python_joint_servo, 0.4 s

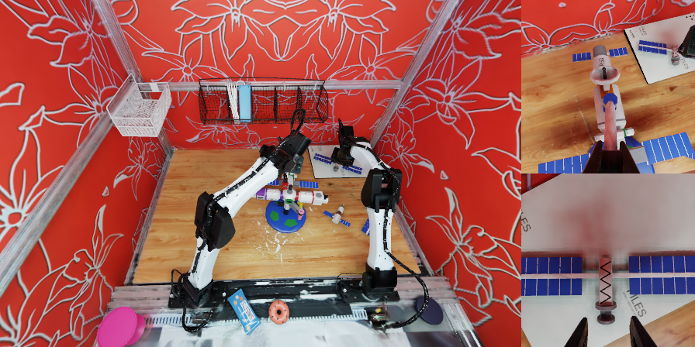R joints 1 139 125 -51 11 24, 571 -334 80, 42 -19 -89, -45 -89 -3, 38. L joints -45 117 120 -52 -19 -21, 412 -39 256, 67 -22 -71, -31 -95 0, 16. Camera -148 96 863, 64 -2 -77, -3 -100 1
right.servo_j([0.012, 2.420, 2.185, -0.894, 0.196, 0.426])
right.gripper.move(0.038)
left.servo_j([-0.784, 2.039, 2.092, -0.905, -0.325, -0.359])
left.gripper.move(0.016)

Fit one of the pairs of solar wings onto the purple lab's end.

right.servo_j([0.014, 2.414, 2.181, -0.890, 0.194, 0.427])
left.servo_j([-0.782, 2.041, 2.064, -0.886, -0.324, -0.359])
left.gripper.move(0.000)
